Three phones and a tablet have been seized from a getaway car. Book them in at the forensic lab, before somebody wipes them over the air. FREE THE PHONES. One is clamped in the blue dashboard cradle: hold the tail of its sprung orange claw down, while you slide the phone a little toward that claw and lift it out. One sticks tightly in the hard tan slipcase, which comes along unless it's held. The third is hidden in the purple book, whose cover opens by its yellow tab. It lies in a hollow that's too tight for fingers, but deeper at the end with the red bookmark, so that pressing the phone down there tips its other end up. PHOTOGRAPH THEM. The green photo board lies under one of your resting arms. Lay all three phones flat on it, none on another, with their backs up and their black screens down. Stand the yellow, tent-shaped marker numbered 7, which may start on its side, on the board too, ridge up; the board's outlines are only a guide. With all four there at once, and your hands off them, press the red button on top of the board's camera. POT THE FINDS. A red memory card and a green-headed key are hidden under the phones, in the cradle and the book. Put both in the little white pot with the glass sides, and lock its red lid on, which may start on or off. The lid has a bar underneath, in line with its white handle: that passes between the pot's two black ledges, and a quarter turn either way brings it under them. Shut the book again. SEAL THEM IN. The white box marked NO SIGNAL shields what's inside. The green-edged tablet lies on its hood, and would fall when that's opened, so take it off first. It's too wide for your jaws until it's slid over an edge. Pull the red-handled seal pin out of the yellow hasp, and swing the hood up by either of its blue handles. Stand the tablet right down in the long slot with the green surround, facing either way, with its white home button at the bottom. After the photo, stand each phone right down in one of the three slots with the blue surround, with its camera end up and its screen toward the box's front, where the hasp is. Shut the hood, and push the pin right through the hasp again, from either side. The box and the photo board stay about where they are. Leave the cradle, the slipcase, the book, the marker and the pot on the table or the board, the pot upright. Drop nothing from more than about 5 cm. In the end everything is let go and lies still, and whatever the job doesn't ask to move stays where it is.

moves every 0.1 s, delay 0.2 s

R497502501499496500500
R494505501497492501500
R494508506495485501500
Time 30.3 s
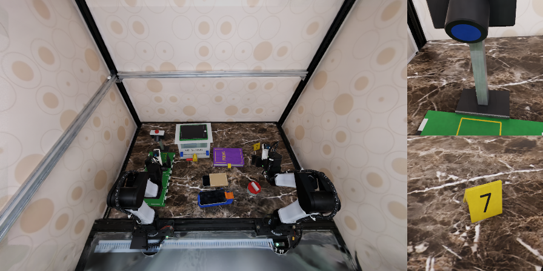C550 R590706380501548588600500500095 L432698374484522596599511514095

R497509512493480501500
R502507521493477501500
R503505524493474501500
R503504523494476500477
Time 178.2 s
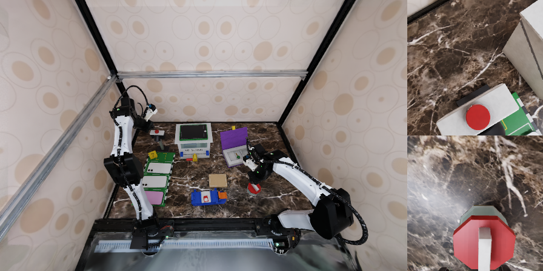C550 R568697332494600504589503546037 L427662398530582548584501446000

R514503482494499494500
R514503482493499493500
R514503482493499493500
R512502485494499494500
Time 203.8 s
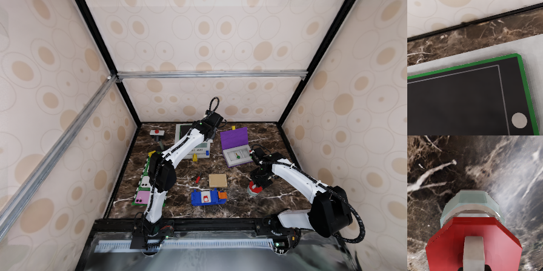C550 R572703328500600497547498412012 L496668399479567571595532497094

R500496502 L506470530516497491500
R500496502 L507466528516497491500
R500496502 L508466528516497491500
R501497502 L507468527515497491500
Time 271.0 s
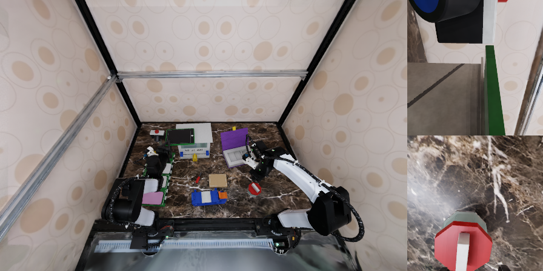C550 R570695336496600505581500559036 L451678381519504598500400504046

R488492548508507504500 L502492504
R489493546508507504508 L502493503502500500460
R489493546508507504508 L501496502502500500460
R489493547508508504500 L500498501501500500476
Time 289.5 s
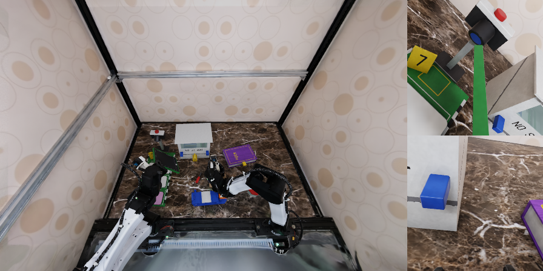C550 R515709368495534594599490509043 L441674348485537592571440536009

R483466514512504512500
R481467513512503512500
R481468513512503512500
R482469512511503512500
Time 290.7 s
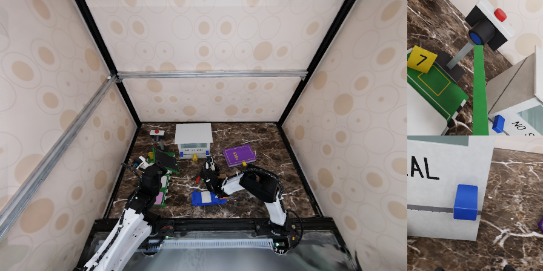C550 R509709369495530595599491508043 L441674348485537592571440536009

R494478507507502509500
R496485504505501507500
R497490503503501505500
R498494502502500504500
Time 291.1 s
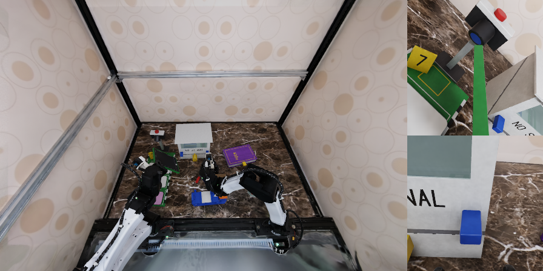C550 R507704371495524597600496506043 L441674348485537592571440536009

R499497501
hold
hold
R500502500
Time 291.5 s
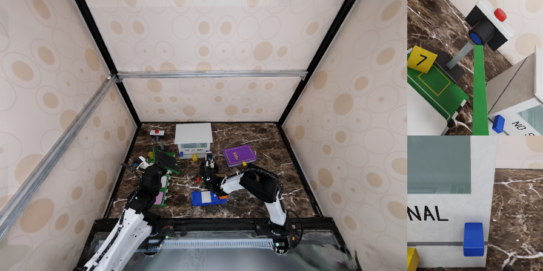C550 R507701372495521598600500505043 L441674348485537592571440536009

R500502500
R501502500
R500502500
R500502500
R500502500
R500502500
R500502499
R499502502499499499495
R499503504499498499495
R498504512499498500494
R497505519
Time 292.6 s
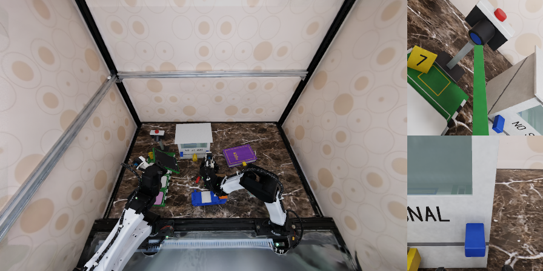C550 R506701372494521598600501506039 L441674348485537592571440536009

R499505525
R499504527
R499502522501500500500
R498500518
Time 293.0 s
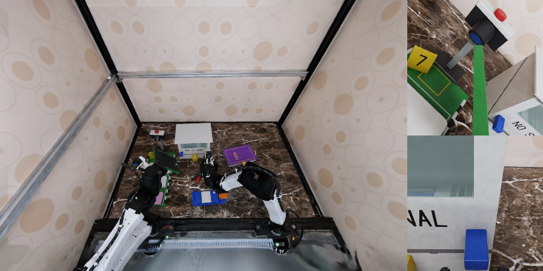C550 R506704377494523597600500507035 L441674348485537592571440536009

R498498511
R498496508
R498495506
R498495505
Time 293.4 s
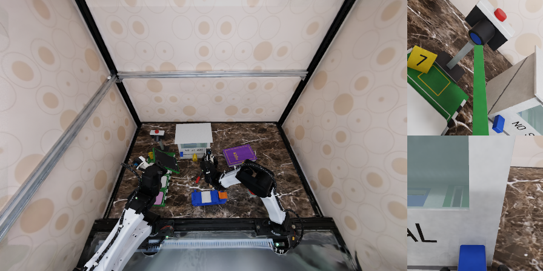C550 R506706381494523597600499507035 L441674348485537592571440536009

R499496505
R499496505
R499496504502501501495
R500497502501501501495
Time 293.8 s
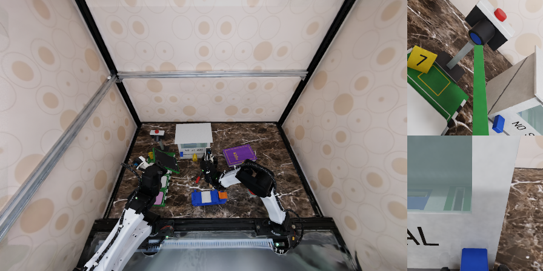C550 R506705382493523597600499507035 L441674348485537592571440536009

R500498501501501500493
R501499500500501500493
R501500500500501500493
R501500500500501500493
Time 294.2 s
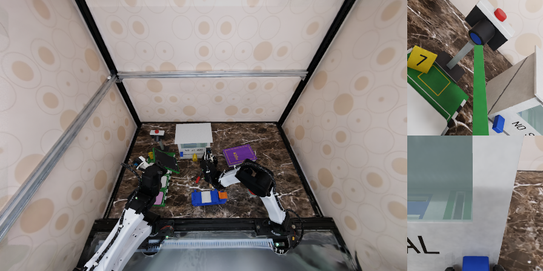C550 R506704383493522597600500507027 L441674348485537592571440536009

R501500500500501500493
R501500500500501500493
R500501499500500500493
R500500499500500500495
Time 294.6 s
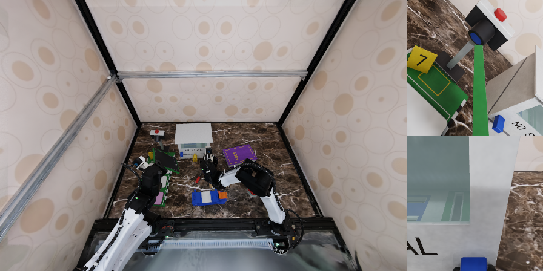C550 R506704383494522597600500506018 L441674348485537592571440536009

R500501499500500500495
R500501499500500500506
hold
R500502499499500499500
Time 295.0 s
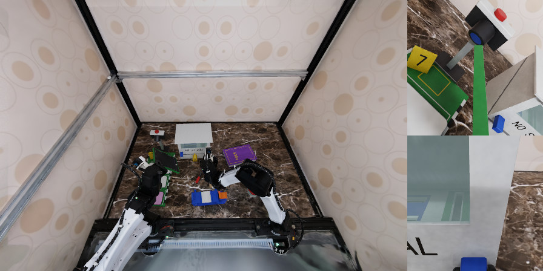C550 R506704383494522597600500506018 L441674348485537592571440536009

R501504499
R502505497496500497500
R503506496493500496500
R504506493490500495500
R506506490486500493500
R507502487483499492500
R510497484481500492500
R511491483480500492500
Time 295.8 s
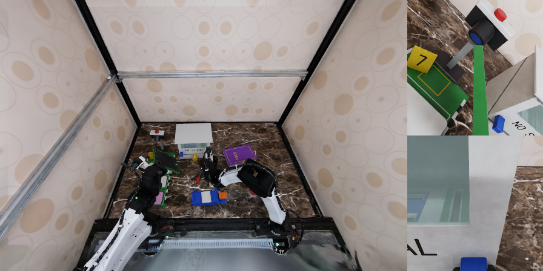C550 R506704383495527596600500505018 L441674348485537592571440536009

R511487482479500492500
R512484482478500492500
R513482482477499492500
R513478483477499492500
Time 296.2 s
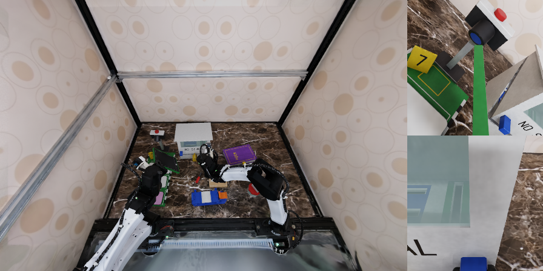C550 R506699381496541591600500505018 L441674348485537592571440536009

R514475483477499492500
R513471485478498493500
R512466487480498493500
R511461491484498494500
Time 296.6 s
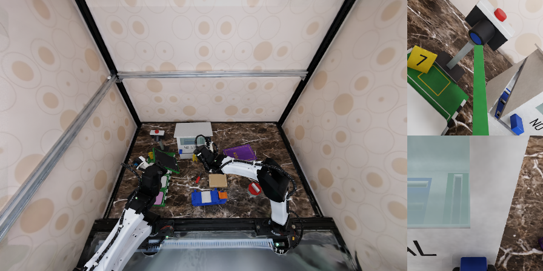C550 R506692379497557582600499504019 L441674348485537592571440536009

R510457495488498495500
R511457500491500495500
R511455505494501495500
R508449511498501497500
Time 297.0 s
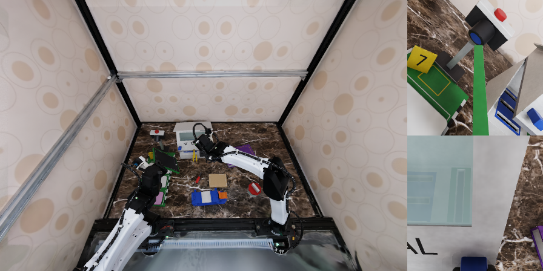C550 R506683379496571571600498507018 L441674348485537592571440536009

R506444518503501499500
R501438527511501502500
R498432536520502505500
R496429543527502507500
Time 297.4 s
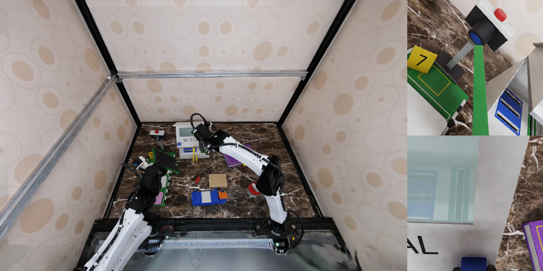C550 R506674380498578563600496508019 L441674348485537592571440536009

R494427549532503509500
R494437543529504509500
R493437546531504510500
R492437547532504510500
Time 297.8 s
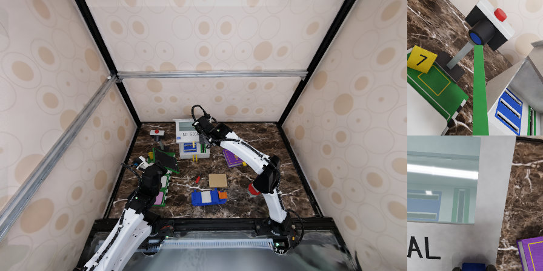C550 R506664386497572569599495510019 L441674348485537592571440536009

R491436552533503511500
R490441544530504512500
R490441545530504513500
R490444546530503512500
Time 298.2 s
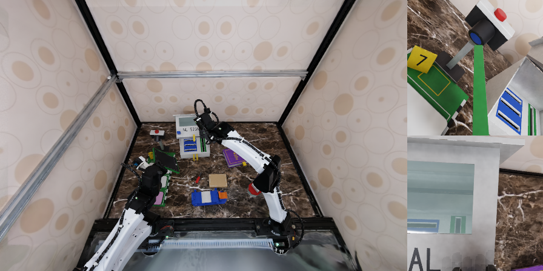C550 R506657394496561579599494510019 L441674348485537592571440536009

R490446548530502512500
R490450549529501511500
R490455546528500510500
R491465535522500509500
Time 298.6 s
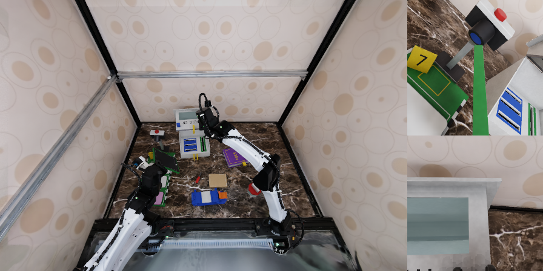C550 R505648405496544590600496507018 L441674348485537592571440536009

R492473530519499508500
R494479527516499507500
R494482526515498506500
R495486520512498505500
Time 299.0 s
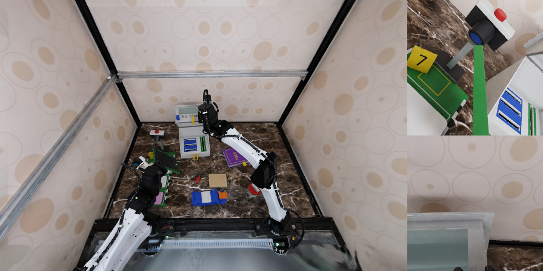C550 R504641414495528596600498505017 L441674348485537592571440536009

R495491517509498504500
R496495515507498504500
R497498515506498503500
R497501515505498503500
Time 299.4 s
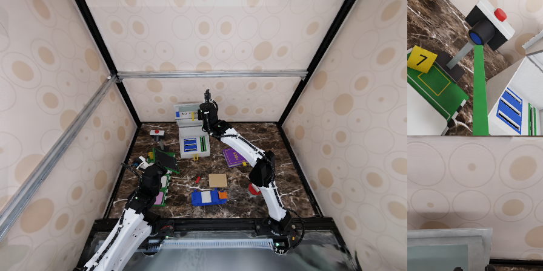C550 R504639419495519598600499505017 L441674348485537592571440536009

R497502512504498503500
R498506510502498502500
R499510509500499501500
R499511509
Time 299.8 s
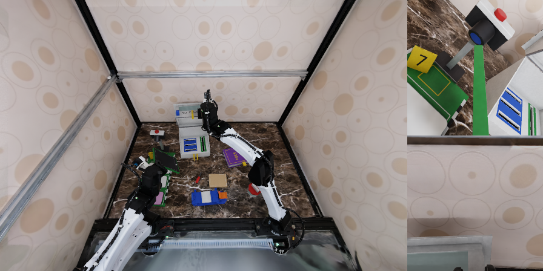C550 R504638421495515599600499505017 L441674348485537592571440536009

R499511508
R499511508
R499511508
R499511508
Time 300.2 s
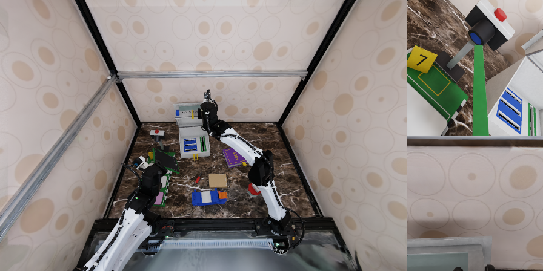C550 R504638422495514599600499505017 L441674348485537592571440536009

R499511507
R499511507
R500511506
R500512504
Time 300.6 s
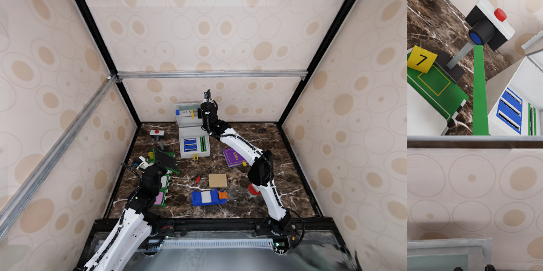C550 R503638422495513599600500505017 L441674348485537592571440536009

R500512502497500499500
R500512501497500498500
R500512500497500498500
R500512500497500498500
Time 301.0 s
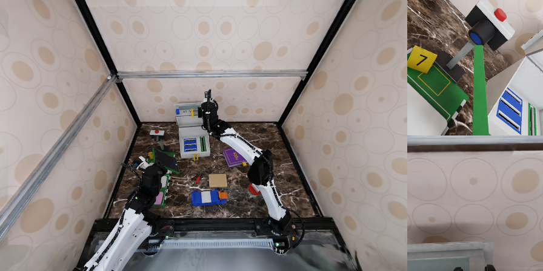C550 R503637423494512599600502506017 L441674348485537592571440536009

R500512500497500498500
R500512500497500497500
R500512500497500497500
R500512500497500497500
R500512500497500497500
R500512500496500497500
R500512500496500497533 L500495502502499501492
R500512500496500497533 L500490504504497502492
R500503498499500498519 L506484510507497504492
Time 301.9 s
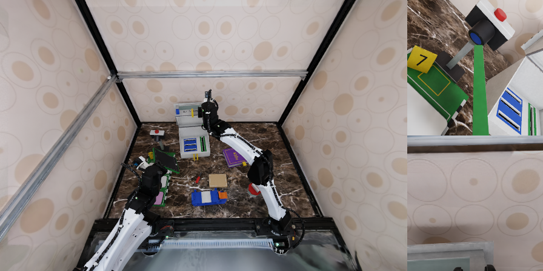C550 R503638424494512599600502506024 L441674348485537592571440536009

R498502495499499496500 L513479516509496505492
R498495492500500496500 L522476522510497507492
R498488488501500496500 L527472525511498509492
R498488489501500496500 L517470519511497506492
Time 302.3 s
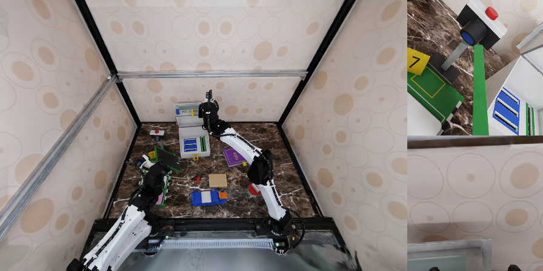C550 R504639425495513599600504505049 L445673351485535592574442534009

R499482480501499496500 L517467519512497506492
R498475471502497496500 L520469520511498507492
R498475472502498496500 L518472516509499506492
R498470471502493496500 L522476519508500507492
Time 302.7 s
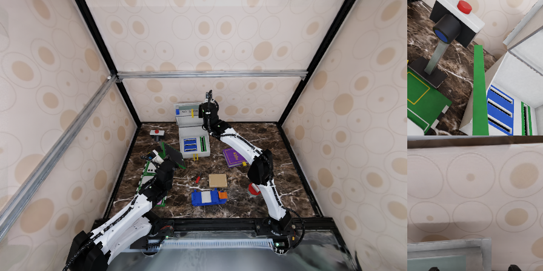C550 R504640424494514599600504505050 L453672357484531594579447530009

R499464470502488497500 L523480519507500510492
R506458471500480496500 L530478524507500511492
R512449476501475496500 L534479526507501512492
R520445477502473498500 L533479527507501513492
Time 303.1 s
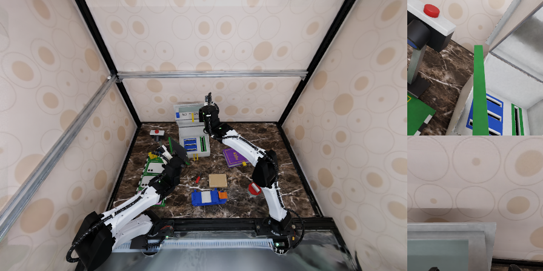C550 R504643418489520597599498512050 L462670363485527595585454526009

R528441478505473500500 L532480527507501513492
R528446473506473500500 L532482527506501514492
R534449471508476499500 L533484527506501514492
R540456473509479498540 L533487527505501515492
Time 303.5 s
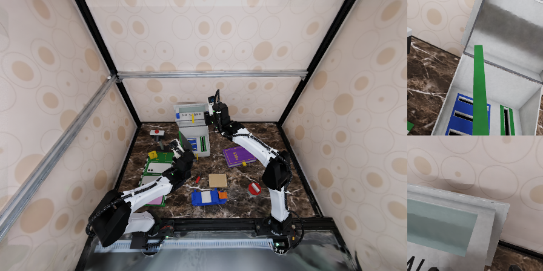C550 R507646413465533587592496539050 L474669371487523596592466521009

R543464475510482497540 L533489527504501515492
R535476476509482496525 L532491527503502516492
R516488470508479495505 L532492527502502516492
R505492471508477496500 L532494527502502515492
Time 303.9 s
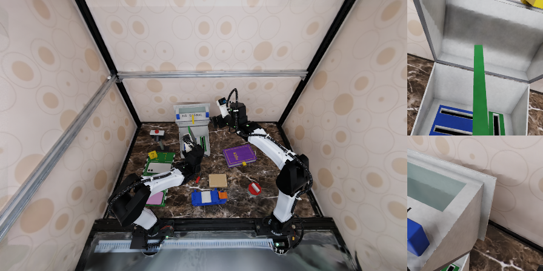C550 R520648408451540578583496555091 L485669380488519597596479516009

R501485472510477498500 L532496527501502515492
R501477475512477499500 L528499523501502513492
R503474480513479500500 L523501520501501510492
R500477483512479499500 L515503512502501507492
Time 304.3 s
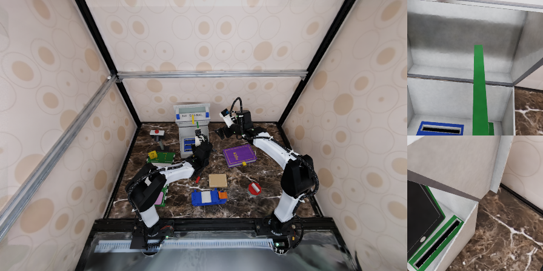C550 R526666401443553562572497570094 L495670389489517598599492513009

R497483484511478499500 L510504507502500504492
R495490487510478498500 L505502503501500503492
R494501490508479497500 L504500501
R493511494506479496500 L503499501
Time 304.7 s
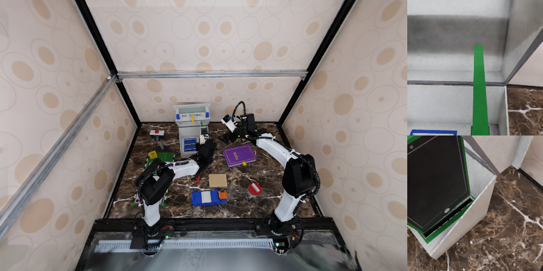C550 R529673396436558550559497580094 L499672393489516598599499511009

R492515497504479496500 L503499501
R491512501505479497500 L503499501
R489503505506480498500 L503500500
R488485508510484501500 L503500500
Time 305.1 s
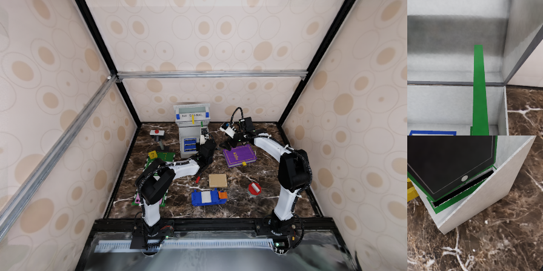C550 R530689393433567533545502589094 L499672393489516598599499511009

R487480510511486502500 L502499500
R487478512511487502500 L501498501
R487480515511488502500 L500496501
R489480513510489503500 L500497501
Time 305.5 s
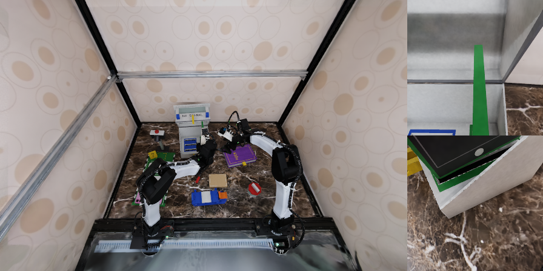C550 R529698393433572520534505594094 L500673393489516598599500511009

R489478512510491503500
R489473514511492504500
R488471516512493504500
R488471516512493505500
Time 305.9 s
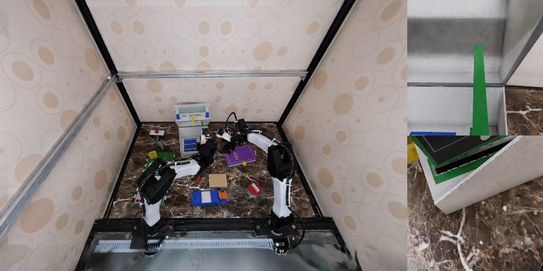C550 R529703394434574514528507596094 L500672393489515598599500512009

R488472515511493505500
R488470516512494505500
R488467518513495505500
R489465516513496506500
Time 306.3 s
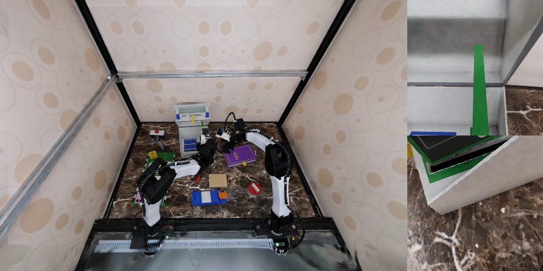C550 R528705396434575512526507596094 L500672393488515598599500512009

R489464515513496506500
R490465513513496506500
R489465513513496506500
R490465513513496506500
